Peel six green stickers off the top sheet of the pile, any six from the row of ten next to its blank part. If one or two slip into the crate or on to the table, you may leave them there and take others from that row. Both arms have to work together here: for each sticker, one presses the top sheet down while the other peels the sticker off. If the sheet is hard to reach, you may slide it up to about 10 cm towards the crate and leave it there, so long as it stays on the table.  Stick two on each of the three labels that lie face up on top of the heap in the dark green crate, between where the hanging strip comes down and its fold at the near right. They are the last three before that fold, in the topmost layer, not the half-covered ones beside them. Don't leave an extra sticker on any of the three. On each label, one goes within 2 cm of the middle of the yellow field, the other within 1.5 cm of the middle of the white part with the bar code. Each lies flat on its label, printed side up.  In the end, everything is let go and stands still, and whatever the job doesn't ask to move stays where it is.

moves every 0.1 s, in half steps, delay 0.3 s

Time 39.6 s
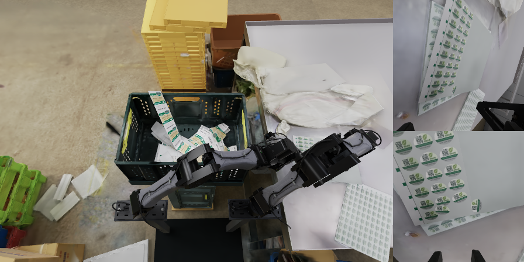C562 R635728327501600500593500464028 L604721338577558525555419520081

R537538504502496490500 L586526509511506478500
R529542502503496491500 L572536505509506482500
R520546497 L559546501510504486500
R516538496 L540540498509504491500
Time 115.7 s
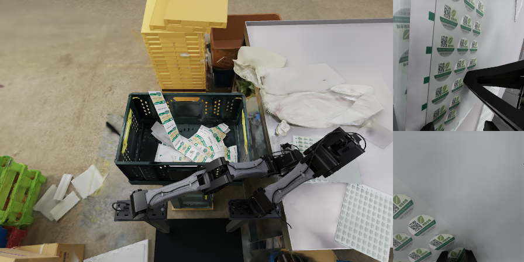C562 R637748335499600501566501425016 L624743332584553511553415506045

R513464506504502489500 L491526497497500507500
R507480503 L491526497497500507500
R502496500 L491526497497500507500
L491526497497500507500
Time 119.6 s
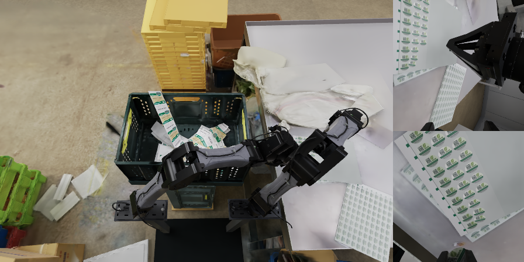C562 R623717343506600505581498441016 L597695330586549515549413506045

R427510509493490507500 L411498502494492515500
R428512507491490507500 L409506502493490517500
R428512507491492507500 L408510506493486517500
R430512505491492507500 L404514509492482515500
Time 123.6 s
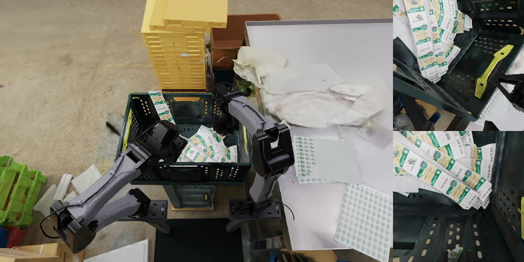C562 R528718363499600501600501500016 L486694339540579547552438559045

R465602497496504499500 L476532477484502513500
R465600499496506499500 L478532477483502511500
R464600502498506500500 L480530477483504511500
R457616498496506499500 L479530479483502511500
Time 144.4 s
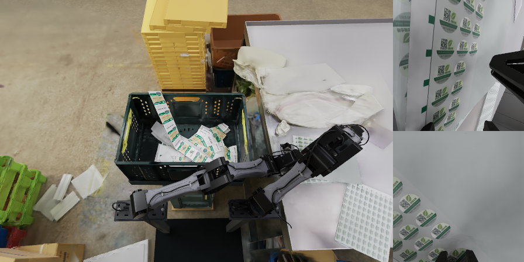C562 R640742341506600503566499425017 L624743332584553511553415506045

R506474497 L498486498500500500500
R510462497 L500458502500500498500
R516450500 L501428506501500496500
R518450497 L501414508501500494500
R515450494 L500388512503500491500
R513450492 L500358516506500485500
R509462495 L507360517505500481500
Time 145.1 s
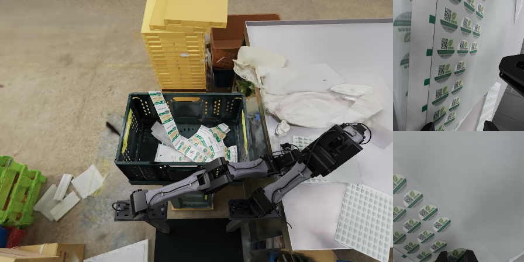C562 R641739341505600503566499425017 L624743332583554511554416507045

R508472497 L515358520509500476500
R504482497 L526358522510500470500
R506484497 L530358524511500468500
R508484499 L530356524511500466500
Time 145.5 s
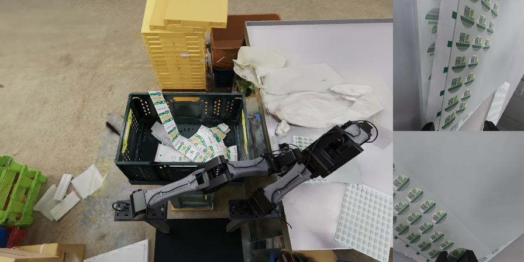C562 R642734340505600503565499424017 L620743331578561510561421509045

R508486501 L532356523511500466500
R507490503 L532360521511500466500
R502494502 L537362519511500464500
R502492500 L536348521513500464500
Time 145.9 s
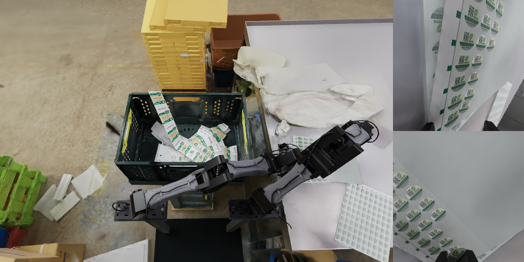C562 R643732340505600503566499425017 L618743331577563509562422510045

R500492500 L534362521511500466500
R494474501502496500500 L519364519510500470500
R484458502500494502500 L504372516508502474500
R460452506500488502500 L485386510507502481500
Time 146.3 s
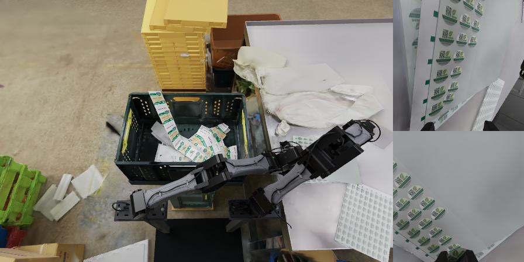C562 R643731340505600503566499425017 L620732331580559510558419509045

R439454511500482502500 L477394506507500483500
R415470515499478504500 L470398503509500482500
R396490518495474509500 L470402501509500480500
R412512509492480511500 L489416506511500478500
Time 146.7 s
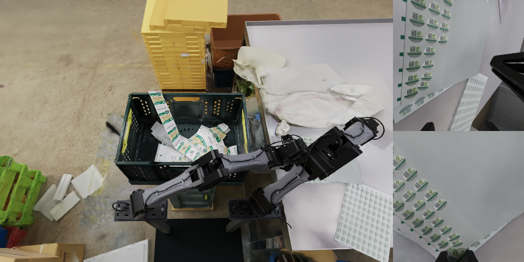C562 R641723340508600505568498427017 L615721332581558510557419509045

R418518505492482511500 L487410508510500476500
R418516505493482509500 L479404509510500476500
R424514504493484509500 L479414507511500480500
R422506508495482507500 L475402508511498478500
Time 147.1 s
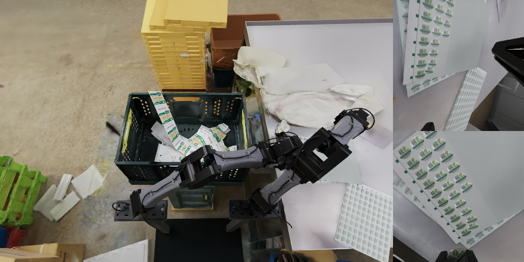C562 R630718343507600505577498436017 L608713331580559510558419510045

R422508508493482507500 L466402505511498480500
R424512504493484507500 L464418504510498484500
R422512504491484507500 L458420506510498484500
R421512500491486507500 L451428510508496489500
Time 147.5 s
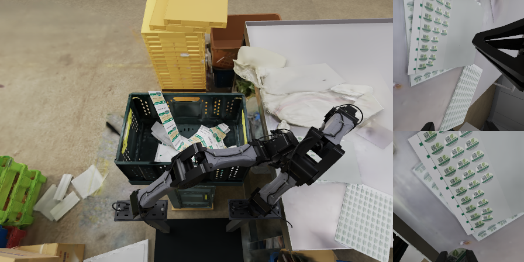C562 R620716346506600505582498443017 L599706329580559511559420510045

R423512500491488507500 L447442508507496491500
R423512498491488507500 L443446511507494493500
R423510498491488507500 L439452511507492493500
R425512497491490507500 L437460512505490495500
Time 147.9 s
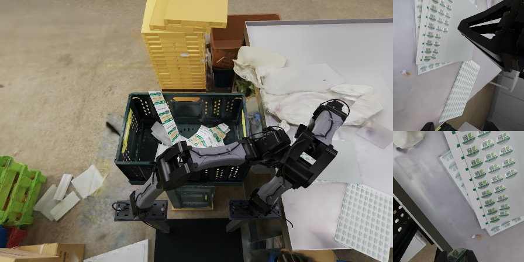C562 R610715348505600505588499452017 L590699329580559512558419511045

R425512497491490507500 L435464514505486495500
R424512495491490507500 L432468519503484495500
R422512496489490508500 L429474523503480495500
R420512496489490506500 L427478527501476496500
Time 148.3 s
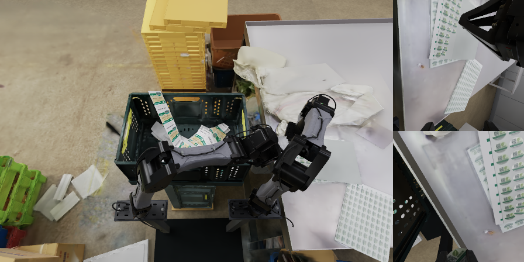C562 R600712350504600505592499460017 L577694328578561514560421513045

R422514496489490506500 L428482529501474496500
R422514494489490506500 L426486530502474498500
R442516489491496505500 L450486528503478495500
R440516489491496505500 L450488530501478496500
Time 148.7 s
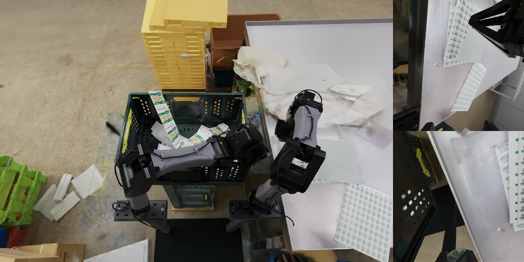C562 R588710353502600505596499470017 L561692328574564519561423519045

R434516490490496503500 L446490529501478496500
R420516492488492504500 L428494529500474500500
R434518490488496504500 L445488527504478497500
R435518488488498504500 L445488527504478497500
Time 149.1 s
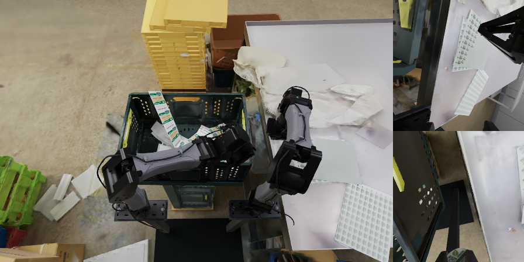C562 R581709354502600505597500476017 L551692330572566523562425524045

R430518491490498503500 L441494527502478498500
R414516493492494503500 L426500530500474502500
R430516493492498501500 L444494529502476500500
R436514492492500501500 L447492526502478500500
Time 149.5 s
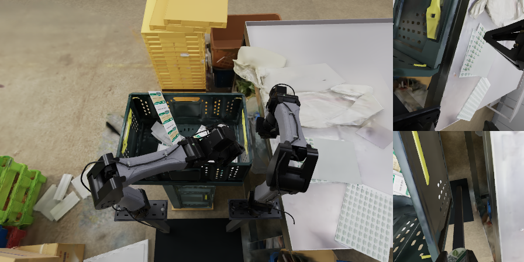C562 R570709355501600503598500483017 L539692331568568527561427530045

R438514493492502501500 L447498526502478500500
R429514497492498501500 L438502528502476502500
R425514499494498501500 L433500526502476502500
R422520504494498501500 L429502527501476504500
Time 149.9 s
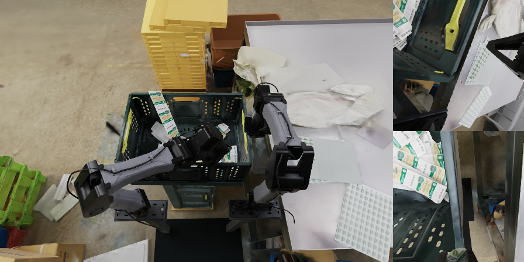C562 R559709356500600503599500489017 L527693333563571532560429537045

R418530507492498501500 L423506526499476506500
R412540509492498499500 L419512525499474508500
R433538510494502499500 L442510519499480508500
R439552513496504501500 L446512516499482508500
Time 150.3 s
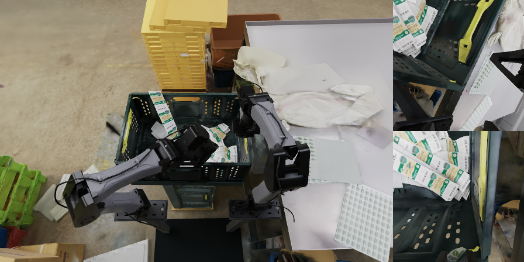C562 R547708355500600503600501495017 L515693334558573536558432545045

R444568519 L446512516499484508500
R438586518498504500500 L434514516498482510500
R449578510 L454508515501488508500
R462592502 L463508512501492508500
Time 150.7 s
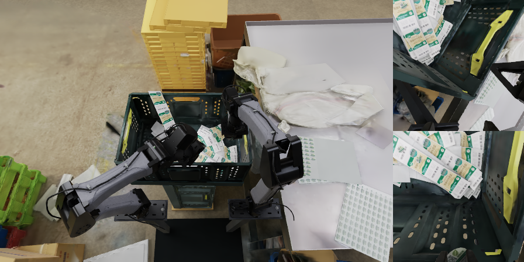C562 R537712355500600500600500499017 L503695335551577539557436552045

R470602503498506500500 L465510511501494508500
R467618499496506499500 L457510511499492508500
R471600498496504499500 L471504510501496506500
R470598503 L479502509501500506500
